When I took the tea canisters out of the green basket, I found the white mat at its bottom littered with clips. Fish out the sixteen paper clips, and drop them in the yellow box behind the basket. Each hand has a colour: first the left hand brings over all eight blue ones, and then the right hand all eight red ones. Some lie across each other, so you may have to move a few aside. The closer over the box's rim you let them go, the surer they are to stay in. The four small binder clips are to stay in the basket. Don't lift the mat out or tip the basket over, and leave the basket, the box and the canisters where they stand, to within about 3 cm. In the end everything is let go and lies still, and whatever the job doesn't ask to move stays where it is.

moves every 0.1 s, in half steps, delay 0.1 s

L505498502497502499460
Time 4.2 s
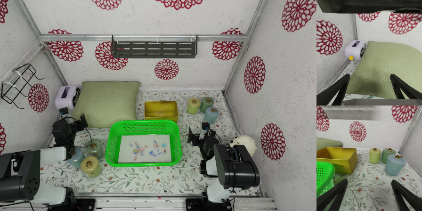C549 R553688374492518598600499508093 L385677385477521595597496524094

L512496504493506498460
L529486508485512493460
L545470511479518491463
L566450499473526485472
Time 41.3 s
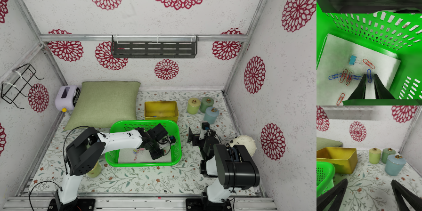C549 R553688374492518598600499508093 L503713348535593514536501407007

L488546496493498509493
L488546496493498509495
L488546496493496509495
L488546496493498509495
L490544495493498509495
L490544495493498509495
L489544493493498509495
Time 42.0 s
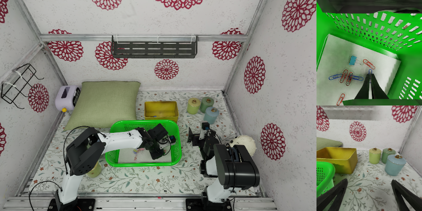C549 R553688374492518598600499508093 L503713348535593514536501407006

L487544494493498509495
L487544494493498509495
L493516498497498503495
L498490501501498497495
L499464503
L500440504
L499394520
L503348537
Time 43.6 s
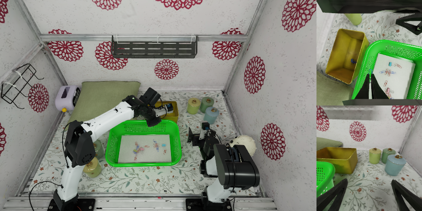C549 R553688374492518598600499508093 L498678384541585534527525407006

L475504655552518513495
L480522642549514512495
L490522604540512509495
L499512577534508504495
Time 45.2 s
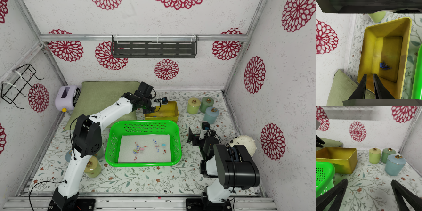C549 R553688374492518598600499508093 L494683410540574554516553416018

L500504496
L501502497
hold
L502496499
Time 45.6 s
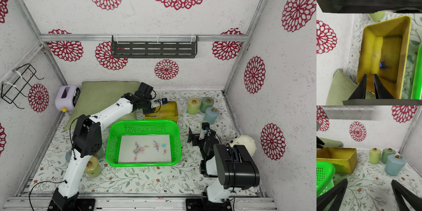C549 R553688374492518598600499508093 L494684410539574554516552416018

L502496499
L502496499
L502496499
L502496499
L502496499
hold
L502496499
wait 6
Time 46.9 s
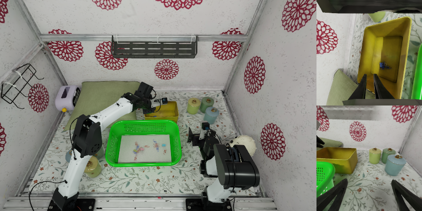C549 R553688374492518598600499508093 L494684410540574554516553416018

L500488489500504504500
L501476480500508506500
L502452444503528520500
L504436407504546535500
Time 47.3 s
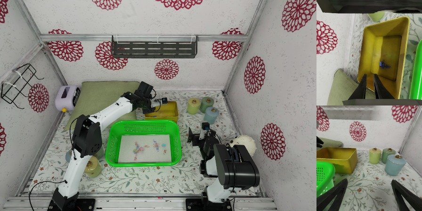C549 R553688374492518598600499508093 L493683408538576552512552415018

L506444372503566548500
L507442354503580554500
L501484359494586558500
L493534368483586564500
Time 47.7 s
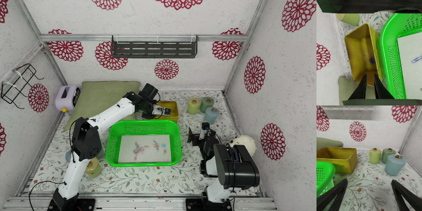C549 R553688374492518598600499508093 L497680390534586538469549418018

L482582377471582566500
L476620379462578570500
L472656397454558566500
L470662415453540558500
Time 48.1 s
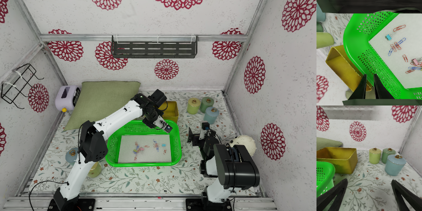C549 R553688374492518598600499508093 L498693375518597517430525432018

L473620444466522540500
L473576461478512525500
L478526474488506513500
L484500485494504507500
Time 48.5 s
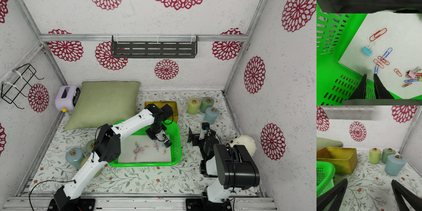C549 R553688374492518598600499508093 L497709369504600504423506437018

L486500484494504507500
L484500485494504507500
L486500484494504507500
L484500485494502507500
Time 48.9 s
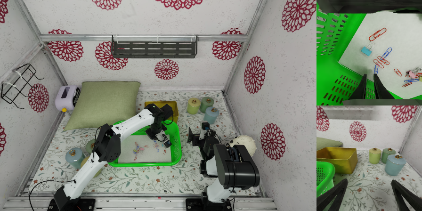C549 R553688374492518598600499508093 L497709369504600504422505438018

L486500486493502505500
L489500489495502504500
L493498492
L496498495
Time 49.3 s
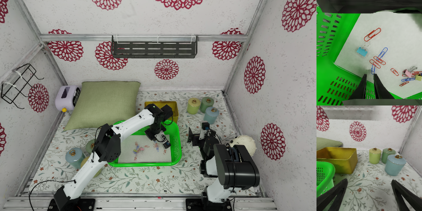C549 R553688374492518598600499508093 L496710367501600501421502438018

L499496496
L502494499
L503492501
L505490502
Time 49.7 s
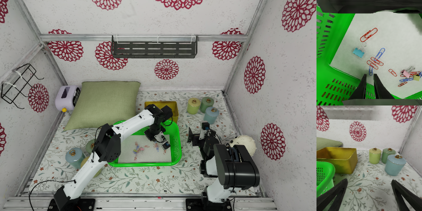C549 R553688374492518598600499508093 L495710367500600500421500438018

L505490502
L505490502
L503490503
L505490502
L505492502
L505490502
L503492501
L503494501
L502496499
hold
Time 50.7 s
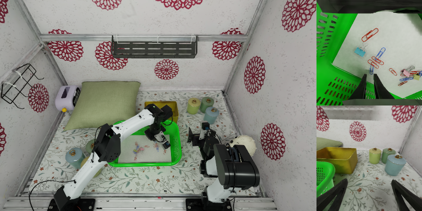C549 R553688374492518598600499508093 L495710367501600501421501438018

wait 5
L496502506500498500500
L491502510
L490516508499496503500
L488530507496496506500
L486540503494498507500
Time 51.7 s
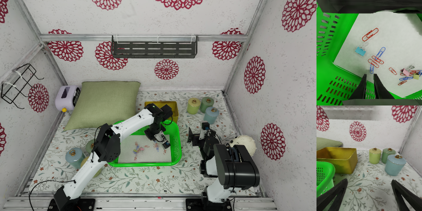C549 R553688374492518598600499508093 L495709367501600501421502438018

L485552501493498509500
L485560499491498510500
L484568497490498512500
L484570497490498512500
L482568498490498512500
L485562499491498510482
L485554499493498509482
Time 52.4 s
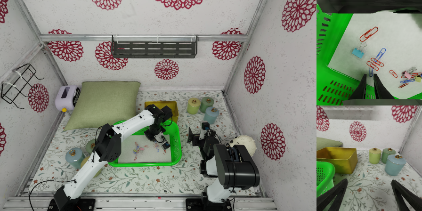C549 R553688374492518598600499508093 L495712367500600500421499438006

L485554499493498509494
L485552499493498509500
L487550500493498509500
L487550500493498509500
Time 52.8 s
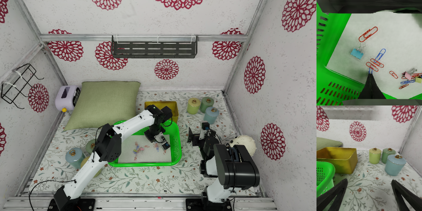C549 R553688374492518598600499508093 L495712367499600499421499438000

L487550500493498509500
L487544500494498507500
L487542500494498507500
L487542500495498508500
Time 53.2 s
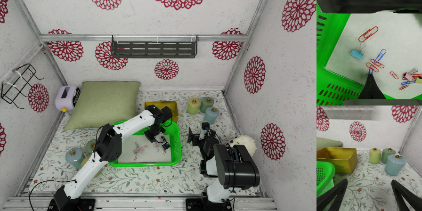C549 R553688374492518598600499508093 L495713367500600498422499438000

L487542500495498508500
L487542500495498508500
L487542500496498508500
L487542500496498508500
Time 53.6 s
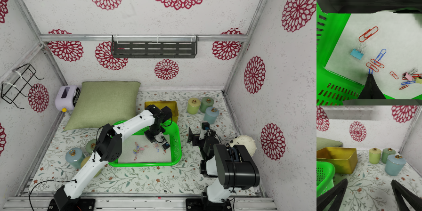C549 R553688374492518598600499508093 L495713367499600498422498438000

L487542500496500508500
L487542500496500508500
L493514505501500502500
L496486508506498498500
L496480508506498498500
L496476508506498498500
L496456508509500495520
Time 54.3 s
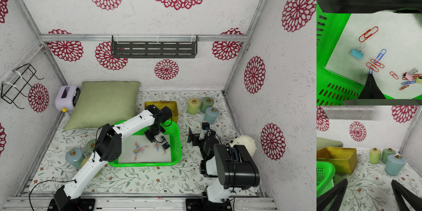C549 R553688374492518598600499508093 L495713367500600498422499438000

L496434508510500492520
L496428508510500492515
L501422508512500491500
L504426505512500491500
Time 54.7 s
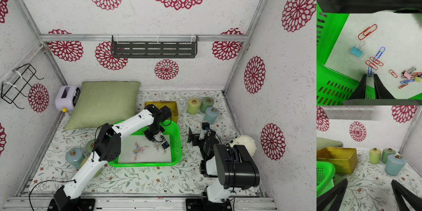C549 R553688374492518598600499508093 L494712367500600498422499437019

L504432505512500491500
L504436505510500492500
L503442503509500495500
L503446503509500495500
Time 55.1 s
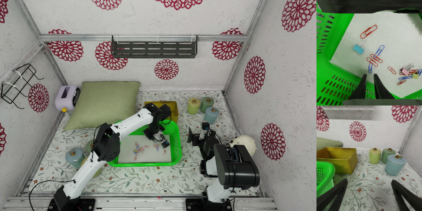C549 R553688374492518598600499508093 L494709368501600500422501437019

L501448504509500495500
L501454502507500495500
L501466502505500496500
L500484500
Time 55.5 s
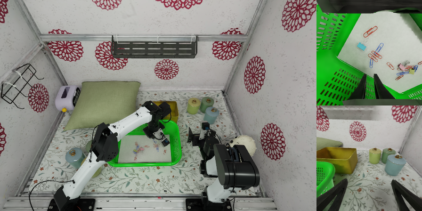C549 R553688374492518598600499508093 L494703368504600503422505437019

hold
L500508500
L500508500
L500508500
L500506500
L500506500
L500506500
L500506500
L500506500
L500506500
L500506500
L500506500
L500506500
L500506500
L500506500
L500506500
L500512500501500504500
L499520503502500506500
L498536505507500512500
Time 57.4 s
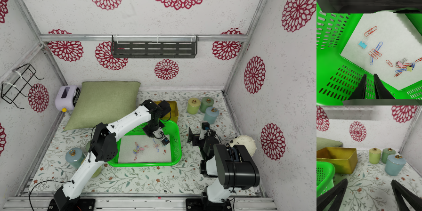C549 R553688374492518598600499508093 L494702368504600504422505437019

L498552507508498516500
L496556506508498516500
L498552501506498515500
L500536500504500511500
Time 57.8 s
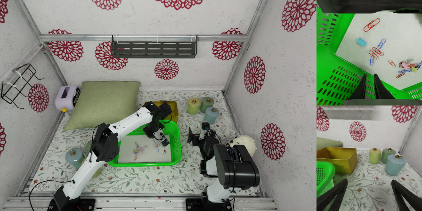C549 R553688374492518598600499508093 L493707370497600507423502437019

L503520501504500505500
L503514501
L504512500
L504510499
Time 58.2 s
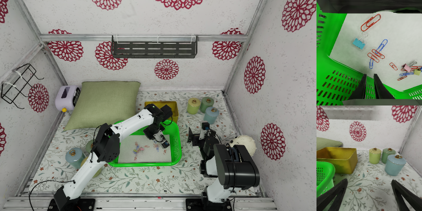C549 R553688374492518598600499508093 L493709370496600508423502437019

L504508499
L503508497
L503508497
L501508497
